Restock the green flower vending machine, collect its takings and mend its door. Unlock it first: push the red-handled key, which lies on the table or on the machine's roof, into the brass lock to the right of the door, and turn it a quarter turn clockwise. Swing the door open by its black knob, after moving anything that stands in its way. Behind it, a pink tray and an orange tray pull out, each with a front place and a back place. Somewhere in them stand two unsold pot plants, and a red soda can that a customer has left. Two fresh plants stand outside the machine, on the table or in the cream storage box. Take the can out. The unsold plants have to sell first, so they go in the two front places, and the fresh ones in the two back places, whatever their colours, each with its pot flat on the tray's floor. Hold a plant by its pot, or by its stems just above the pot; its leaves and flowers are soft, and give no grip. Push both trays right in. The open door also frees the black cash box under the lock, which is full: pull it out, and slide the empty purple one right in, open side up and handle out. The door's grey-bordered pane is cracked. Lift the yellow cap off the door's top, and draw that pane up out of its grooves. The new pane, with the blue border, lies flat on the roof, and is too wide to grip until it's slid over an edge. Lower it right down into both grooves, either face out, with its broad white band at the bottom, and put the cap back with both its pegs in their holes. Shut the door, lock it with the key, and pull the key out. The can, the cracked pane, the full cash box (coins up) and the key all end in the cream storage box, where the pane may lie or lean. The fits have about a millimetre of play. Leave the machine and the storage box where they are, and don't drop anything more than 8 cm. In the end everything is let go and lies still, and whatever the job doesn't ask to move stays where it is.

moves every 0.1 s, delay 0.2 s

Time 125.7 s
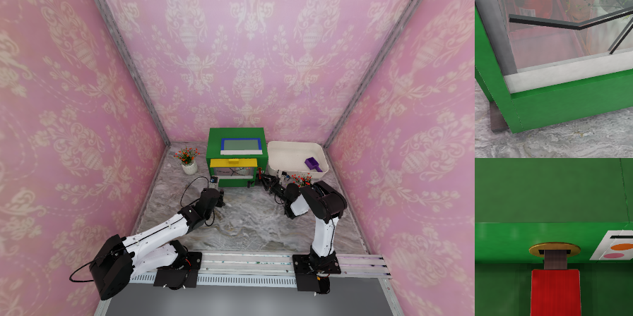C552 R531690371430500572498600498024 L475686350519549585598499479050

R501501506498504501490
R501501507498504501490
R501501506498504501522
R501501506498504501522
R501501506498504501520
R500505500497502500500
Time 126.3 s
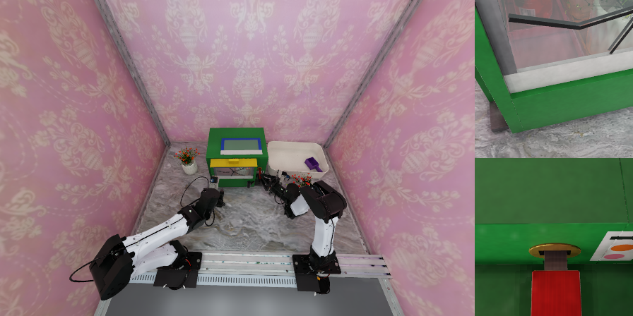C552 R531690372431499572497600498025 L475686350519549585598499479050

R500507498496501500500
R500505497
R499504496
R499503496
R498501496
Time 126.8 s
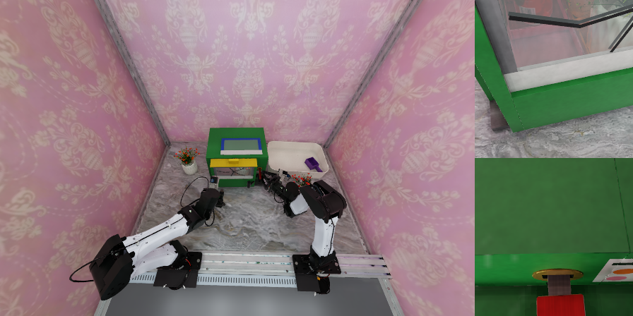C552 R532690374434500575496600497045 L475686349519550585598499479050

R499499498
R499498499
R500498499
R514498494501499498500 L514501502500498500500
R528497489502499497500 L528501504500496500500
R538495486503499495500 L538499507501494499500
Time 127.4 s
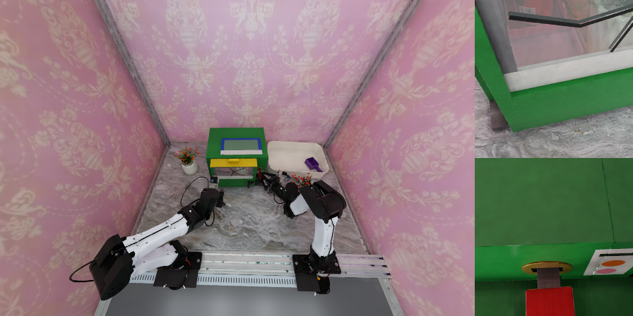C552 R532691373434501575497600495045 L475687349518550585598500479050

R532487488507498491500 L540488513504491496500
R519484487510496487500 L539482516506488495500
R509487486510494484500 L536483515506488495500
R506493486508495481500 L536487513505488496500
R507499488507496480500 L535490512504488497500
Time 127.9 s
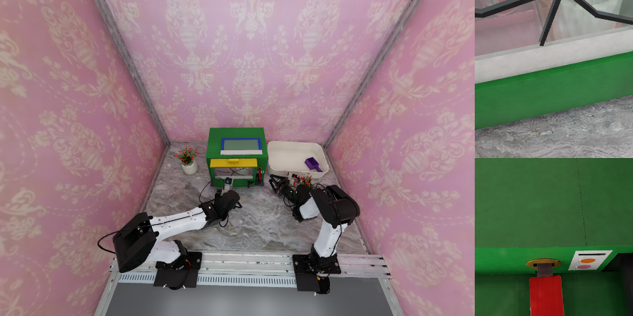C552 R544691369436506577503600495045 L489691349515553583598503480050

R508501489506497480500 L534491512503488498500
R508504489505497480500 L535492511503488498500
R508505489504497479500 L534493510502488499500
R508504489504497480500 L532495509502489499500
R509504488505497477500 L518496506502491500500
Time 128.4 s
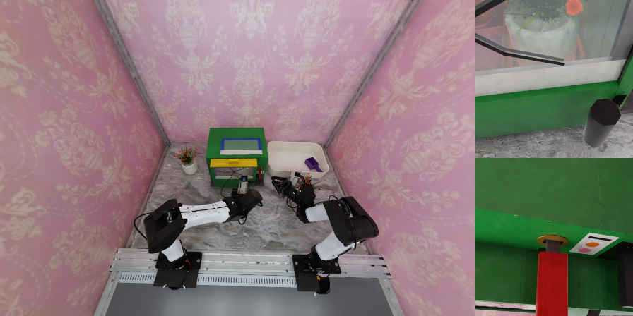C552 R546688364435514574526596504045 L509690353508551586600500491050

R511505486506497474500 L503497503501493501500
R512506485506498472496 L494496502501495502500
R514506485506498471500 L495494504502496501500
R515508486506499470500 L497493504502497500500
R515508486505499469500 L498493504502498500500
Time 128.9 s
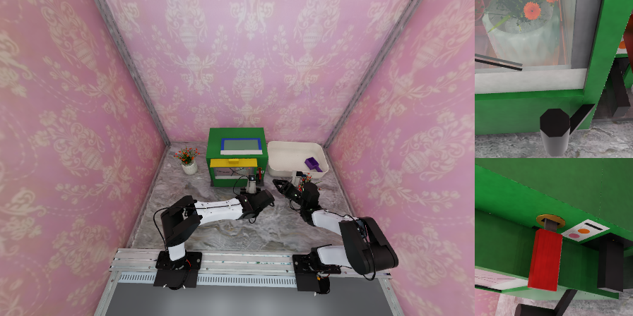C552 R547686358437526573550585513043 L515690353502551586600500497050

R515505487506499469500 L499494504
R515502488507499469500 L499496503
R514499488508498470500 L499498502
R514498489508498470500
R514496489508498470495
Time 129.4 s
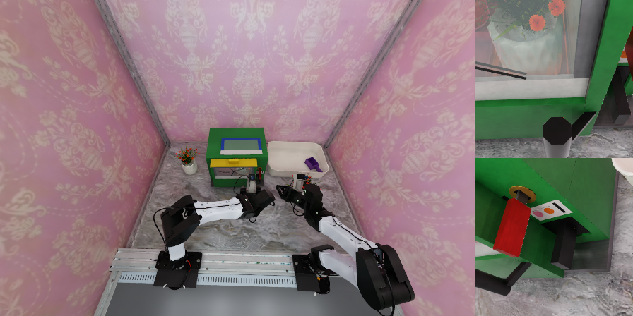C552 R552688352446540574574565518041 L515689354501549587600499499050

R514494489508498470495
R512494494506499478500
R512494495506500479500
R512495496505500480500
R510491495506499481500
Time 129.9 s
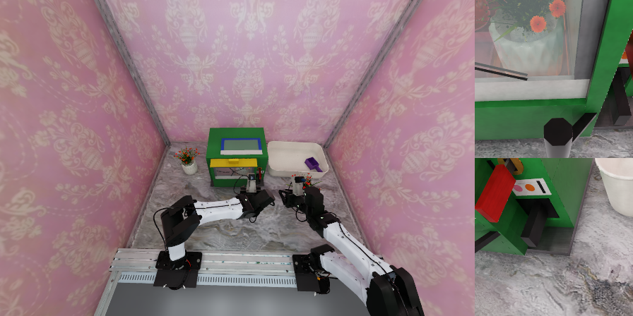C552 R555689346459551576590534526037 L515689354501549587600499499050

R508488499506500487500
R508488499506500488500
R507488498506500487500
R507487497507500486500
R507486497507500486500
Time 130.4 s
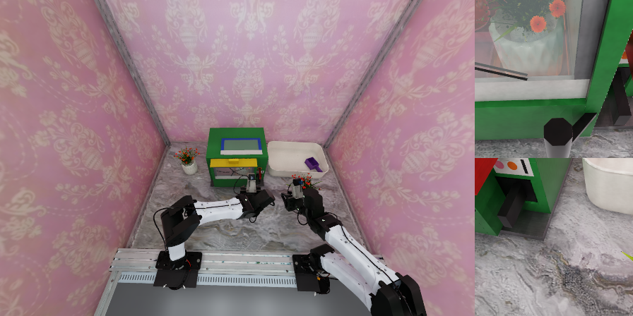C552 R558690343468556577595516528037 L515689354501549587600499499050

R507486500506500490500
R506488503505501494500
R504487504504501497500
R502487505504501499500
R501487504503501499500
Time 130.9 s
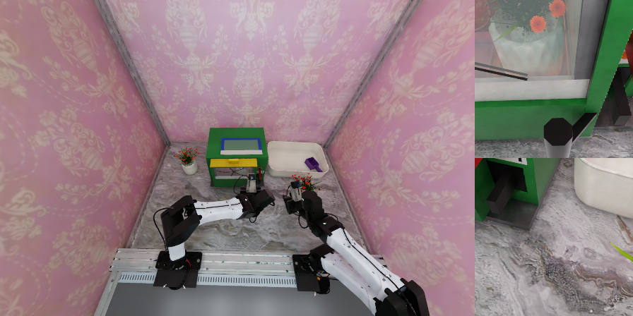C552 R559690341474557578596503529037 L515689354501549587600499499050

R501486504504500500500
R500488504503500500500
R500492502
R500496501
hold
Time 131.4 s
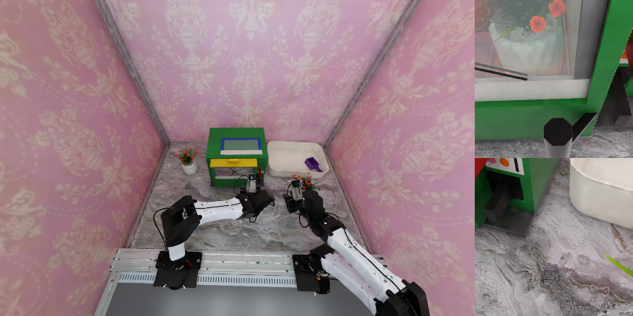C552 R560688342475556579596501529037 L515689354501549587600500499050

hold
hold
hold
hold
L501506507
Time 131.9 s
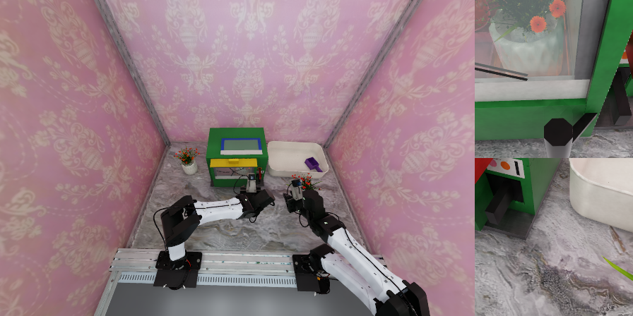C552 R560687342475555580596500529037 L515689354501549587600500499050

L501511515
L502516520
L504520522
L506519521
L508517521
L508510515
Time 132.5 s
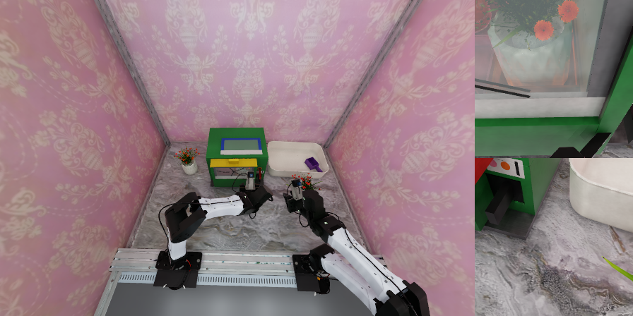C552 R560687342475555580596500529037 L514693361499549587600501501050

L508503508
L509498503501502498495
L508496501501502498495
L507497501500501498494
L507498500500501498494
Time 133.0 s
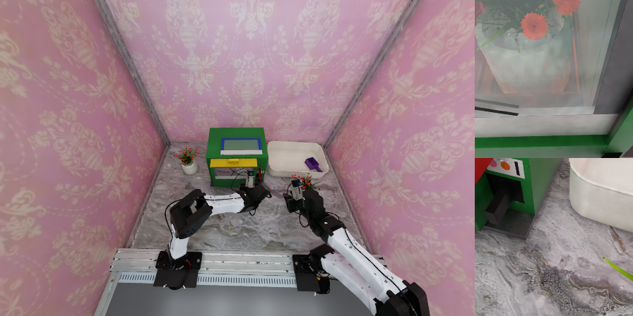C552 R560687342475555580596500529037 L514697365499550587600501500048

L506498500500501498494
L504498500500501499494
L502500501500500499494
L502500501500500499494
L501500500500500500494
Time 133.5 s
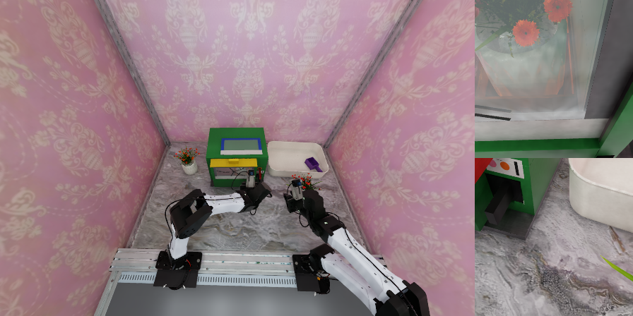C552 R560687342475555580596500529037 L515697365500549587600500500037

L501500500500500500494
L500499500500500500494
L500499500500500500494
L499500500500500500494
L499500500500500500494
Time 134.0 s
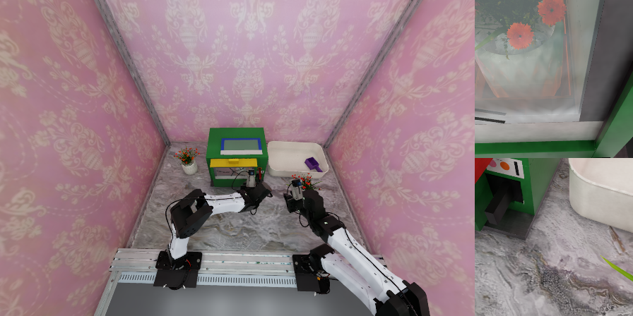C552 R560687342475555580596500529037 L516697365501549587600500499025

L499500500500500500494
L500500499500500500494
L501500499500500499494
L501500500500500499495
L501500500500500499495
